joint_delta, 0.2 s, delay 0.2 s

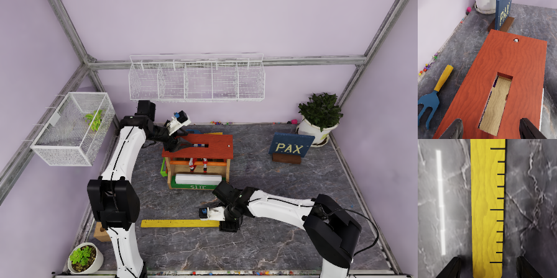R joints 51 110 69 -35 -12 -38, 220 23 14, 0 31 -95, 100 1 0, 53. L joints -2 118 115 -62 50 58, 467 159 232, 25 -78 -57, -95 -30 -1, 52. Camera -60 60 872, 64 1 -77, 0 -100 -2

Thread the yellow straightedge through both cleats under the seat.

R500500500500499500459 L500500500500500500501
